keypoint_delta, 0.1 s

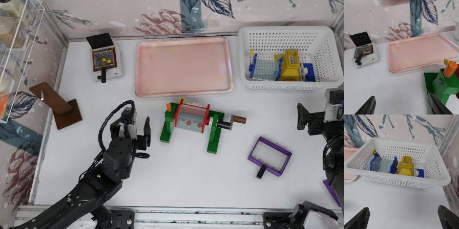R 378 733 337, -5 37 93, 99 -6 8, 94. L -175 733 308, 12 32 94, 98 10 -15, 71. Camera 905, -8 91 40, 100 8 0

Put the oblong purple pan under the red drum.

R509483499469523464462522504 L530494483496508497505508496
